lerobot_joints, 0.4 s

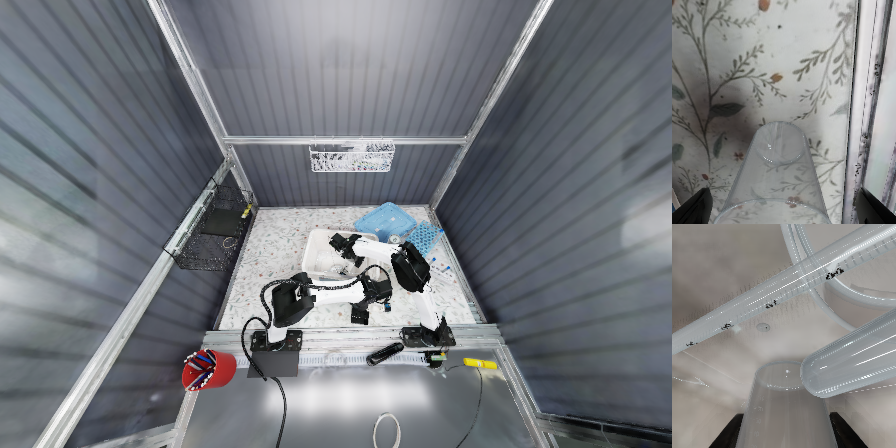R joints 46 126 95 -55 24 -98, 348 -39 43, 33 -24 -91, 59 81 0, 50. L joints -73 110 78 -58 0 23, 99 -29 60, 0 0 -100, -99 11 0, 86. Camera -121 68 902, 63 -1 -77, -2 -100 0
{"right_j1.pos": 46.3, "right_j2.pos": 125.9, "right_j3.pos": 95.1, "right_j4.pos": -55.4, "right_j5.pos": 24.2, "right_j6.pos": -97.7, "right_grip.pos": 53, "left_j1.pos": -73.4, "left_j2.pos": 110.2, "left_j3.pos": 77.9, "left_j4.pos": -58.4, "left_j5.pos": 0.4, "left_j6.pos": 22.9, "left_grip.pos": 92}

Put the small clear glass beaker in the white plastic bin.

{"right_j1.pos": 46.3, "right_j2.pos": 125.8, "right_j3.pos": 95.3, "right_j4.pos": -56.1, "right_j5.pos": 24.2, "right_j6.pos": -97.2, "right_grip.pos": 78, "left_j1.pos": -73.4, "left_j2.pos": 110.2, "left_j3.pos": 77.9, "left_j4.pos": -58.4, "left_j5.pos": 0.4, "left_j6.pos": 22.9, "left_grip.pos": 93}
